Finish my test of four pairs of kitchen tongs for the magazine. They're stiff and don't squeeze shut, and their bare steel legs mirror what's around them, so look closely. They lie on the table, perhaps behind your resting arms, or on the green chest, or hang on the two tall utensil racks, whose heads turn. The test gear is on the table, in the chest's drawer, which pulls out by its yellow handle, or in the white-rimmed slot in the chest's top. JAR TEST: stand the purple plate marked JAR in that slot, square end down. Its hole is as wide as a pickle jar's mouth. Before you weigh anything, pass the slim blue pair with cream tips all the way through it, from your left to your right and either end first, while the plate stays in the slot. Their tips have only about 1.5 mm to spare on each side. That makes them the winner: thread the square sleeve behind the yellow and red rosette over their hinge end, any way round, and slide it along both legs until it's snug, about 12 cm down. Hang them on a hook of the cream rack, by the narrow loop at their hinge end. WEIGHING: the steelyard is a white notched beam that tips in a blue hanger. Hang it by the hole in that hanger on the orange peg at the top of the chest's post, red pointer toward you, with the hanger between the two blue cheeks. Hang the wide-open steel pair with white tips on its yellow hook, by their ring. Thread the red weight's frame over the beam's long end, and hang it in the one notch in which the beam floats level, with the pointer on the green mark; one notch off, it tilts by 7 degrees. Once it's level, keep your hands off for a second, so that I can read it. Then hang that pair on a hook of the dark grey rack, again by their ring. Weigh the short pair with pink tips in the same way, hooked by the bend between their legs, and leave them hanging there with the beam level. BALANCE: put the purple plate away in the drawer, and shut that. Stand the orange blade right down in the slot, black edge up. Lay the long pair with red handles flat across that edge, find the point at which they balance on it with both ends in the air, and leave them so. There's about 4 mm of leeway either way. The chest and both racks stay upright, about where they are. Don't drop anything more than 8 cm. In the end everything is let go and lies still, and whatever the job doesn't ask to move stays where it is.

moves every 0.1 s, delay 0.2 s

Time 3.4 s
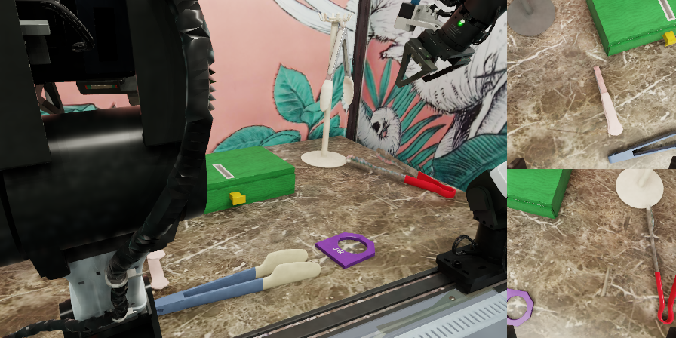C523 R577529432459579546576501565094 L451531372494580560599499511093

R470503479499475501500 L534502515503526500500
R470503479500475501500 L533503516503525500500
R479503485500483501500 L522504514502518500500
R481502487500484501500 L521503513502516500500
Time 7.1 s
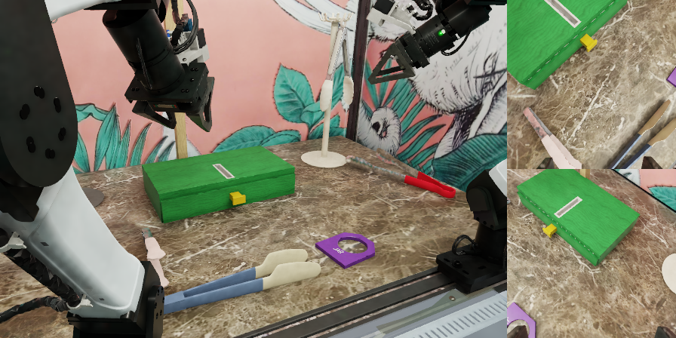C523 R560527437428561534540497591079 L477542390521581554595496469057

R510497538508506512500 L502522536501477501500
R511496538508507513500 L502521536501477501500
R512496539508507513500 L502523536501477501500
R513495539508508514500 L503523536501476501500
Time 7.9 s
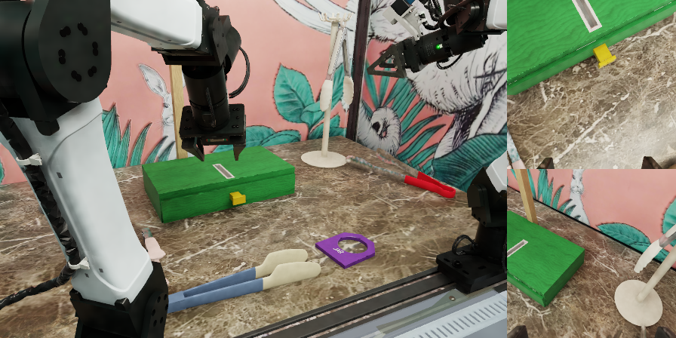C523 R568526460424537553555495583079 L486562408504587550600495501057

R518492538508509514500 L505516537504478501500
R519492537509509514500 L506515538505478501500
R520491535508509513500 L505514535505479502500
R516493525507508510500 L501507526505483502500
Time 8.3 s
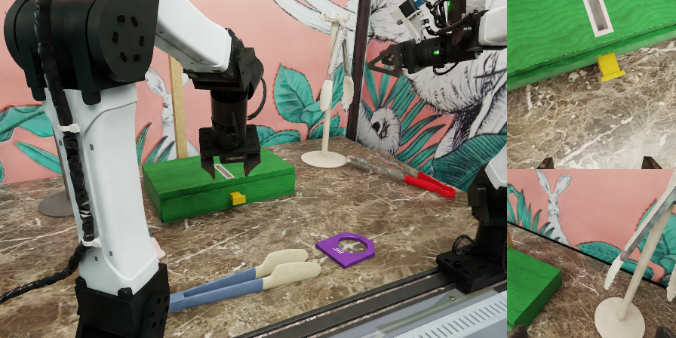C523 R572525472424523561562497578079 L490573416495589546598497518057

R514493520506507509500 L498504522505485502500
R513495517505507508500 L497502520504486502500
R514498517504507507500 L498504520504487503500
R515502516502507506500 L499505517503489503500
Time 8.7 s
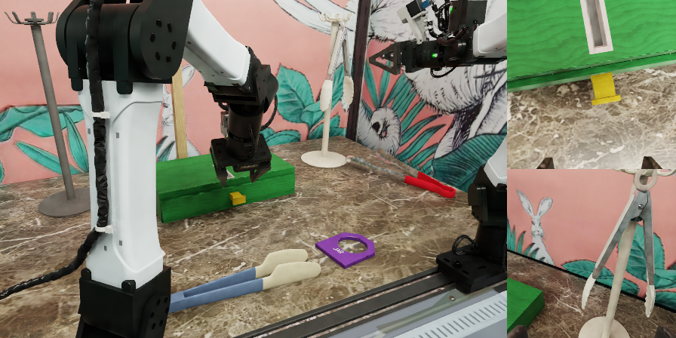C523 R575522480426511566567498574079 L493579423489588545595496531057

R514503514502507506500 L498504513502491503500
R514503512501507505500 L496501513503492503500
R513505511500506505500 L496499512503492503500
R513504510500506504500 L496500511503492504500
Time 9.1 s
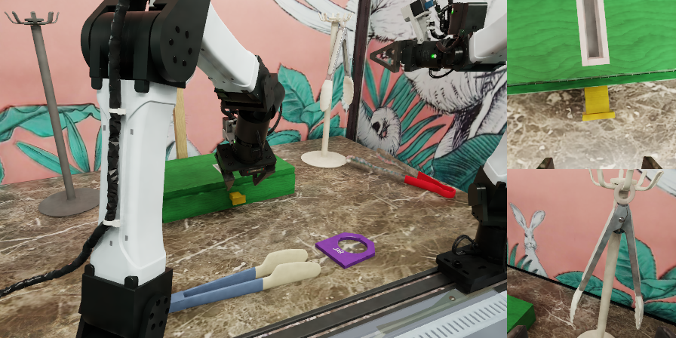C523 R577521483427504568568498573079 L494583426486589544593496538057

R513506511500506504500 L496501511502493504500
R512507510499506504500 L496501510502493504500
R512507508499506503500 L495498509502494504500
R511508506498506502500 L494496507502495504500
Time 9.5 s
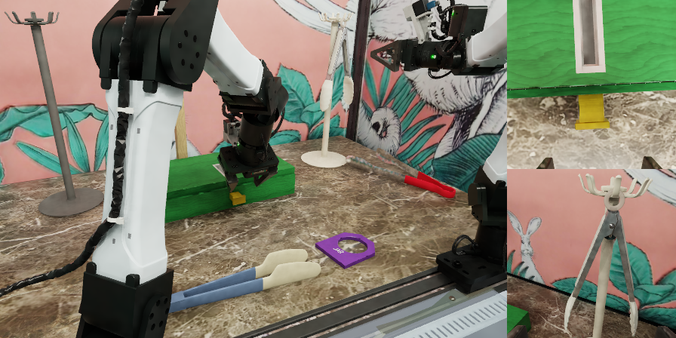C523 R578520485428501569569499572079 L495585428484588544591496541057

R511508505498506502500 L493495505502496504500
R510509505497506502500 L493495504502497504500
R510509505497506502500 L493495504502497504500
R509508504497505501500 L493495504501497504500
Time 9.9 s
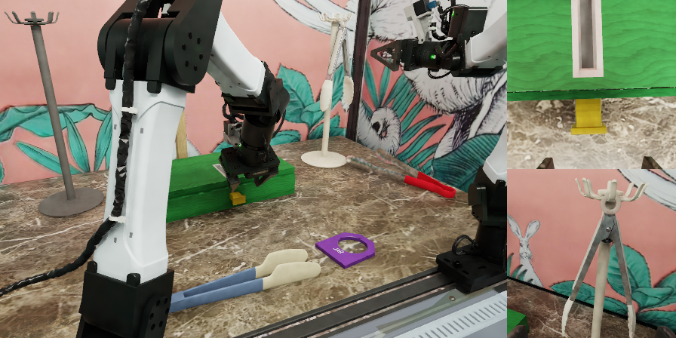C523 R579520486428499570570499572079 L496586429484588544590495543057

R506505503499503500500 L494496504501498504500
R503503502 L495498502500498503500
R500502500 L496502498499499503500
L497503497
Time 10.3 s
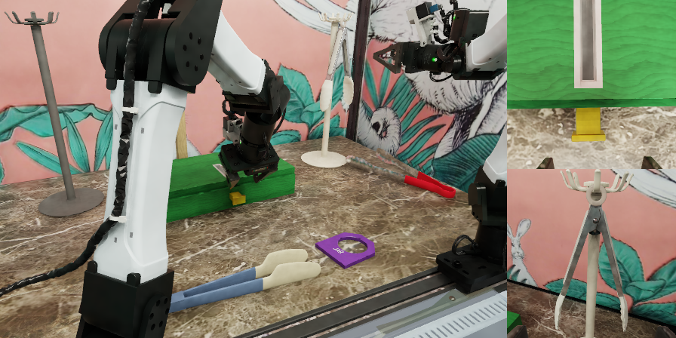C523 R581522487431500573573501569079 L495584431481587546589496545057

L499502498
hold
hold
hold
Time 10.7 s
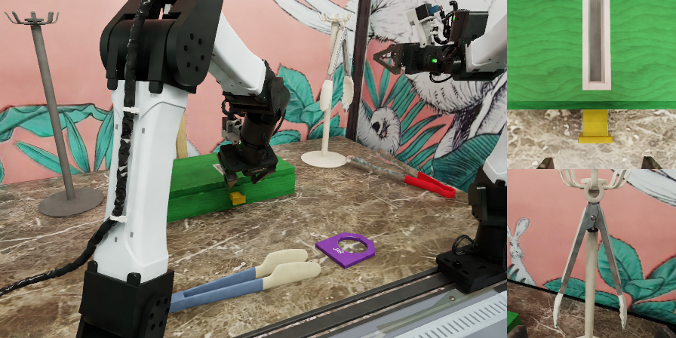C523 R581522487432500573573502568079 L494584430479587545589498545057

hold
L500503502
L498506504
L498510505
L497511507
L497511509
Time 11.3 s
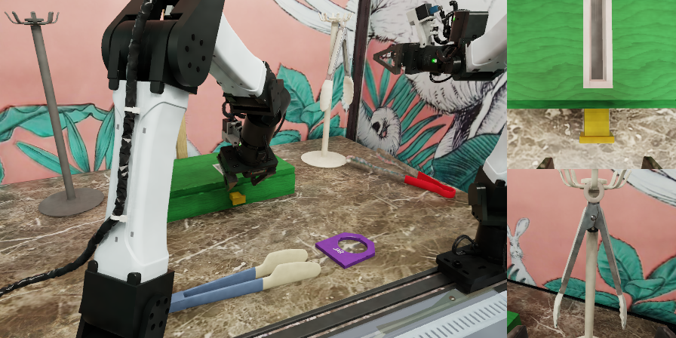C523 R581522487432500573573502568079 L494586430478587544589499545057

L496512509
L495513509
L494514509
L494515508
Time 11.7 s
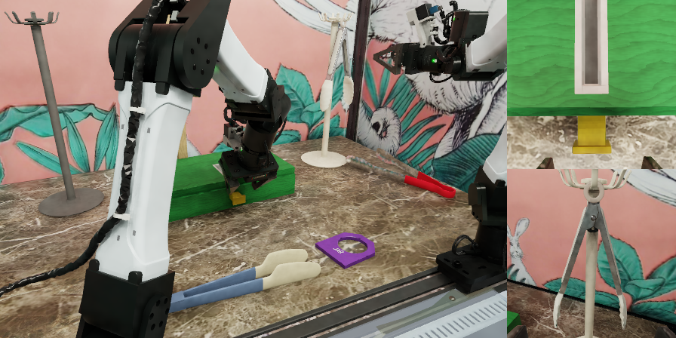C523 R581522487432500573573502568079 L494589432478587544589499545057

L495515507
L495514506
L496511503
L496511503
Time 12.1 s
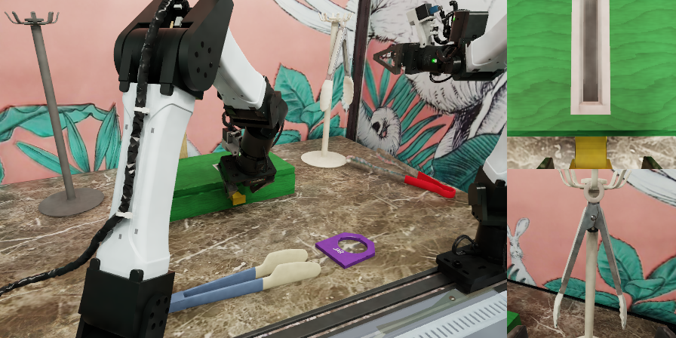C523 R581522487432500573573502568079 L493592434478586545589499546057

L496512503
L495514504
L495513503
L496510501
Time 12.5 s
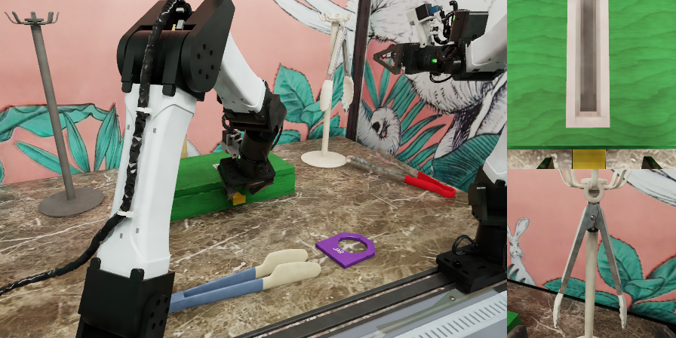C523 R581522487432500573573501568079 L493594435478586546589499546057

L497507500
L498506500
L497506499
L497506499498501499460
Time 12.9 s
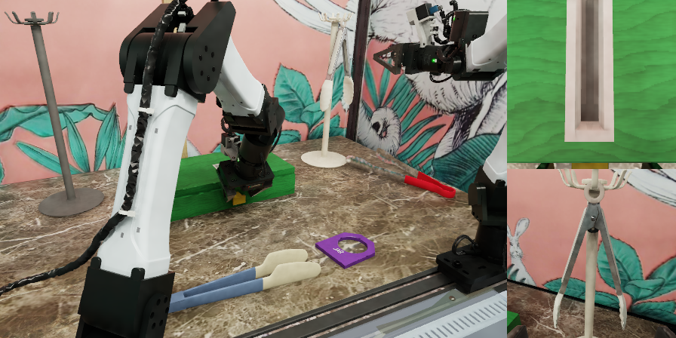C523 R581522487432500573573501568079 L492595436477586546589499546057

L498505499498501499460
L499503499499501499462
L502502501500501498472
L502502501500501498472
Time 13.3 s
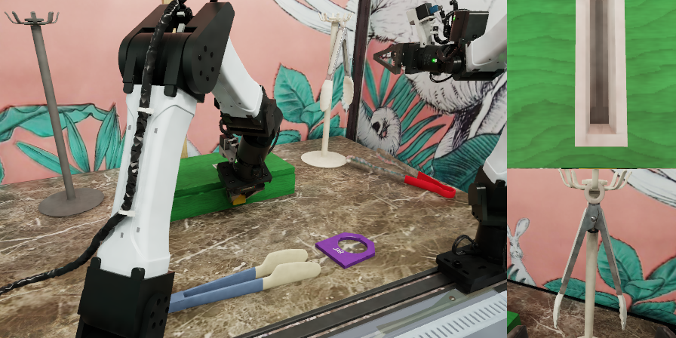C523 R581522487432500573573501568079 L491596436477586545589500546030

L501502501500501498472
L501502501
L501502501
L501502501
L501502501
L501502501
L501502501
L501502501
L501502501
L508502487
L514501474500500499490
L515501471
L519501461
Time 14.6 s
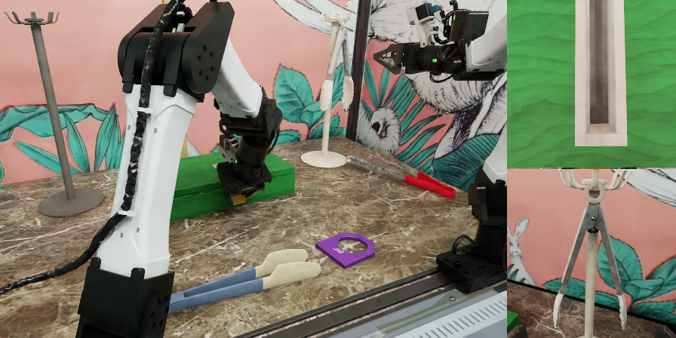C523 R581522487432500573573501568079 L491596435477586546589499545030

L521502455496499499490
L519502459496499499490
L520503458496499499490
L521503455496499499490
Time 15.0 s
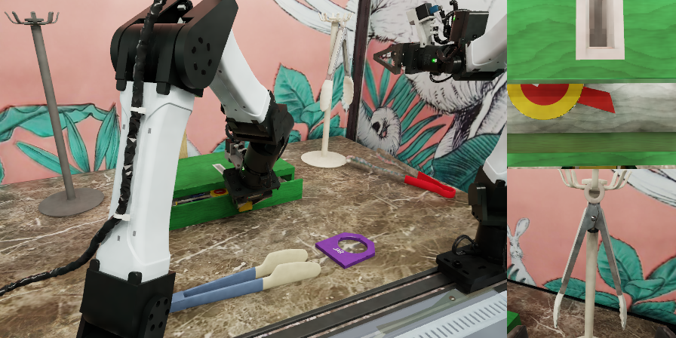C523 R581522487432500573573501568079 L495596427478585547589499545030

L519503458496499499490
L520503458496499499490
L519503461496500499490
L519503461496500499490
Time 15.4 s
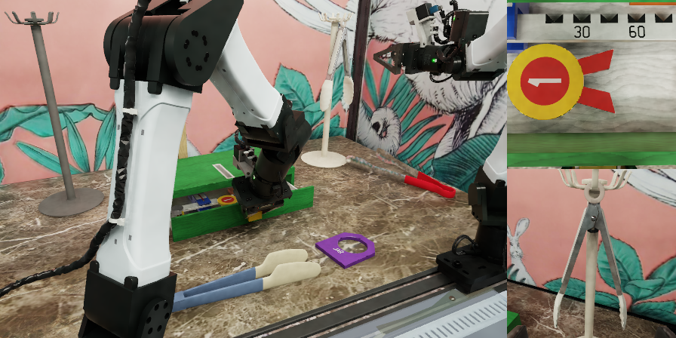C523 R581522487432500573573501568079 L500596418477585547589499545030

L515503468496499499490
L513503472496500499490
L512503474496500499490
L513503473496500499490
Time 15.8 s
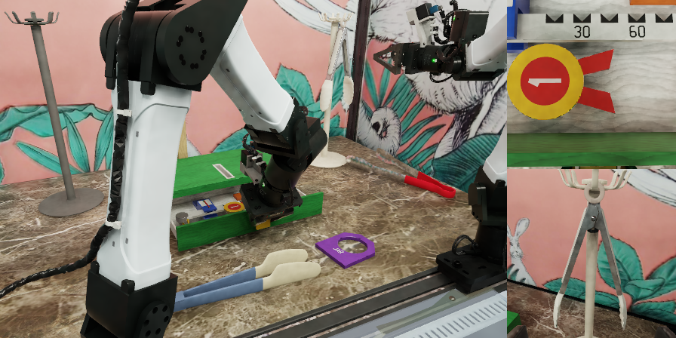C523 R581522487432500573573501568079 L504596410477585547589499545030

L512503476497500499490
L510503478497500499490
L510503479497500498490
L510503480497500498490
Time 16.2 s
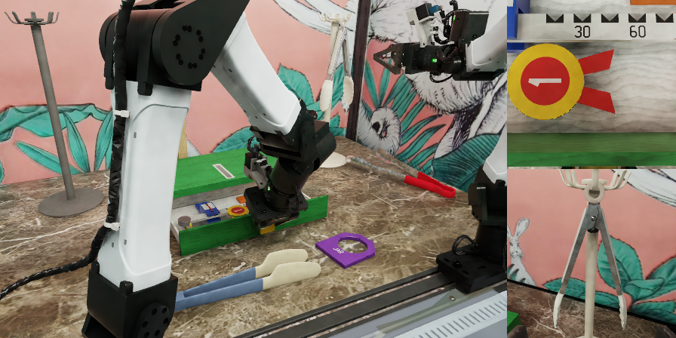C523 R581522487432500573573501568079 L506596406477585547589499545030

L510503479497500498490
L509503480497500498490
L508503483497500498490
L507503486497500498490
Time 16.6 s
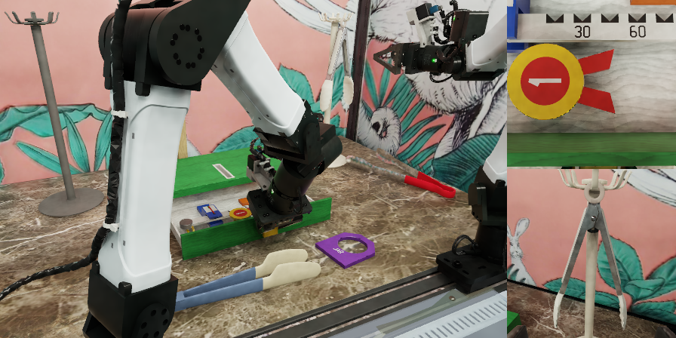C523 R581522487432500573573501568079 L507596404477585547589499545030

L506503488497500498490
L506502488497500498490
L506503488497500498490
L506503488497500498490
L506503488497500498490
L506502488497500498490
L503501494498500499522
L500500500500500499522
L503489494500500499519
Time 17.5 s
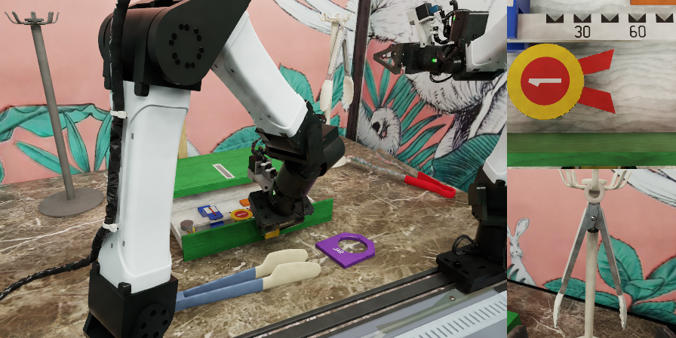C523 R581522487432500573573501568079 L508596403477585547589499545030

L504478489
L504467484
L504457483502501501500
L499448488504504500540
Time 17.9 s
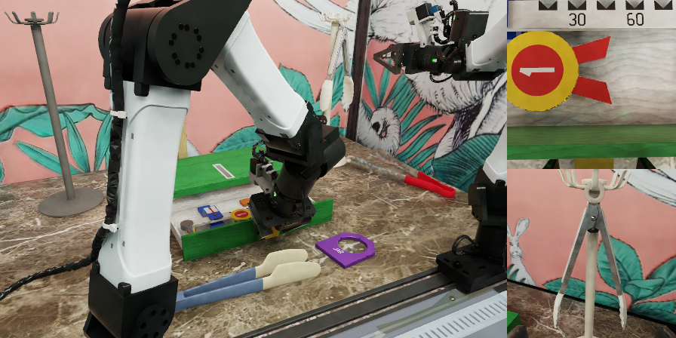C523 R581522487432500573573501568079 L509596401479587545590499544050

L492445491504506501540
L482440493504512502525
L476435495504517504500
L471431495505522504500
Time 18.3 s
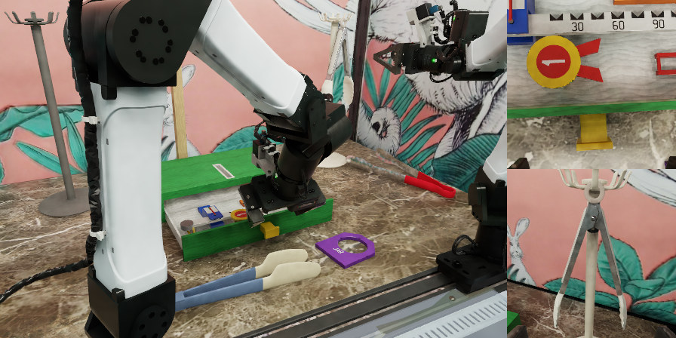C523 R581522487432500573573501568079 L510585398483586548592496540090

L469430495505524505500
L471433493504526506500
L473436492504526506500
L476444491504524506500
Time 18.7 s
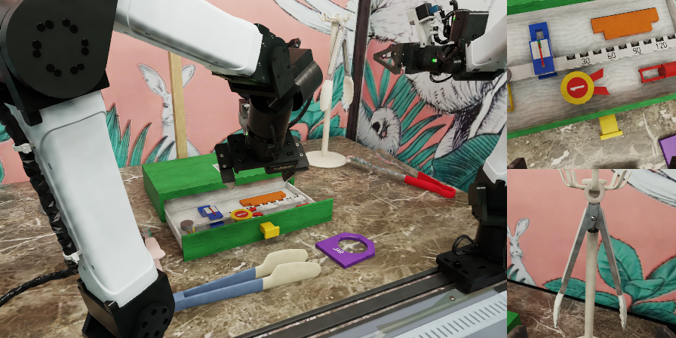C523 R581522487432500573573501568079 L501566398493583555597494522093

L479452489503522506500
L483457488503521505500
L484458488503519504500
L489468489503514503500
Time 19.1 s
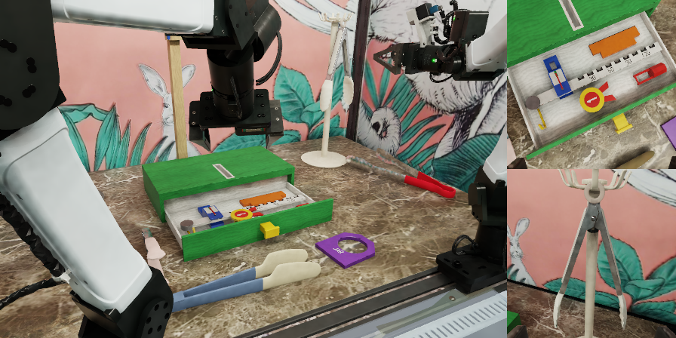C523 R581522487432500573573501568079 L494550397503581558600496501093

L495477490503509502500
L499486491502506501500
L499488493502503501500
L498487495
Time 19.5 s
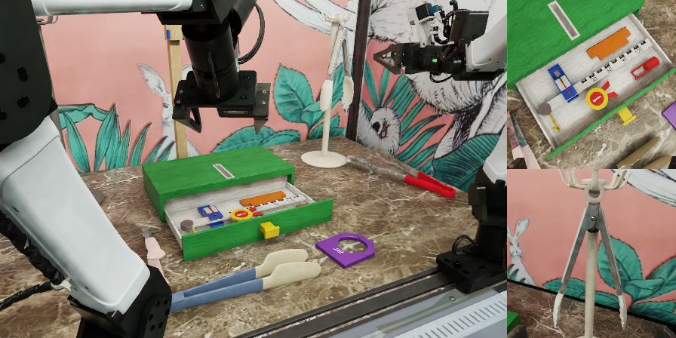C523 R581522487432500573573501568079 L491544396508581558599498488093

L498487496
L498487497503500499500
L498489498
L498494499
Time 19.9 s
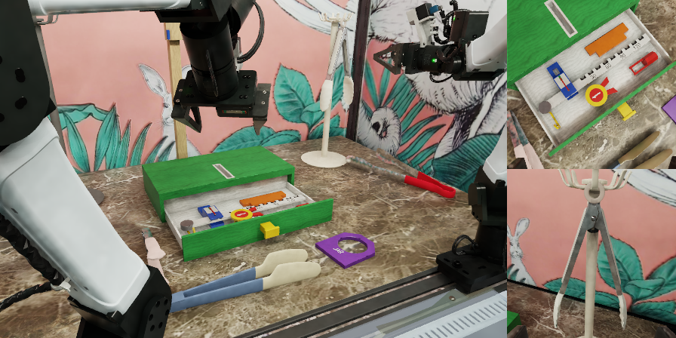C523 R581522487432500573573501568079 L491543395509581558599499486093

hold
hold
hold
R493500508
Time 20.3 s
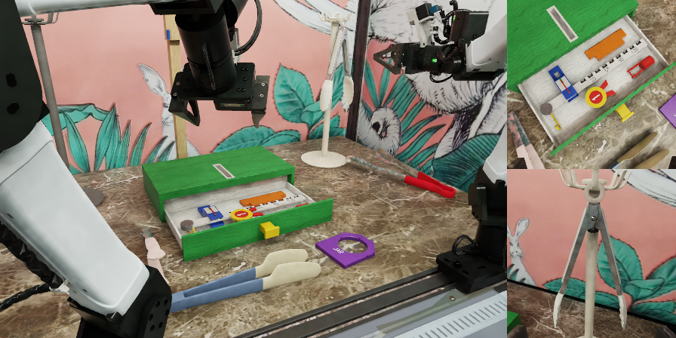C523 R581522487432500573573501568079 L490541395510580559599498486093

R486499517
R482499524501501501500
R481497528
R488495522502502501500
R491491519503502501500
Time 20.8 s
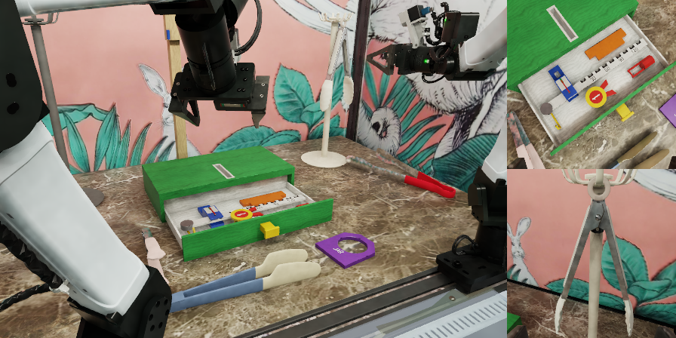C523 R577524491431501572572503569079 L490541394510580559599498486093

R492489517504502501500
R490491517504502501500
R491493516503502501500
R493493515503502501500
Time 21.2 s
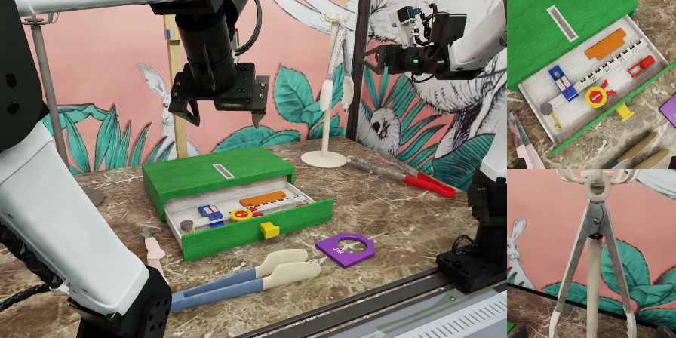C523 R573524495431501572572502569079 L490541394510580559599498486093

R494492514503502501500
R494492514503501501500
R493493514503501501500
R494493512
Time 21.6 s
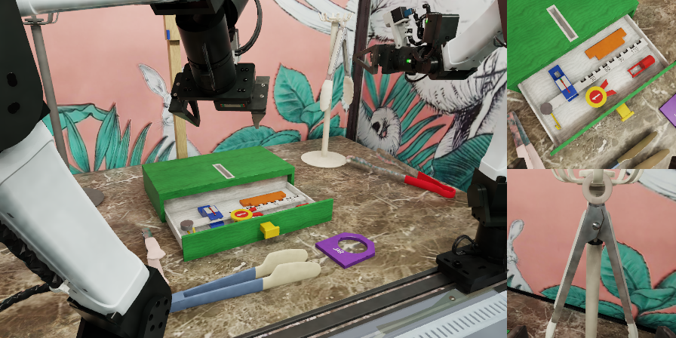C523 R571524498431501573573502569079 L490541395510580559599498486093

R496494509
R498493507
R499493507
R498493507
